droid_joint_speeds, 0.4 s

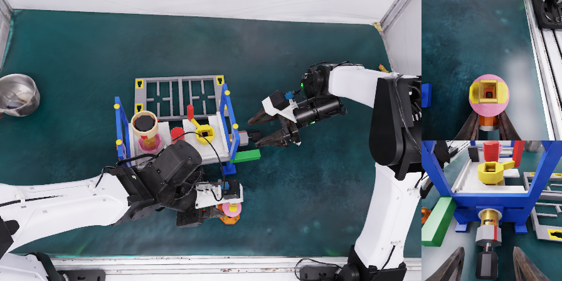R joints 5 128 83 -65 -65 -109, 335 -127 64, -21 90 -39, 98 20 -7, 59. L joints -53 92 39 1 28 28, 154 -30 55, -4 -72 -69, -100 3 3, 20. Camera -14 21 724, 44 -5 -90, -2 -100 5

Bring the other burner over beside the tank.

[0.00, 0.00, 0.00, 0.00, 0.00, 0.00, 0.36, 0.01, 0.01, -0.01, 0.06, 0.02, 0.00, 0.52]
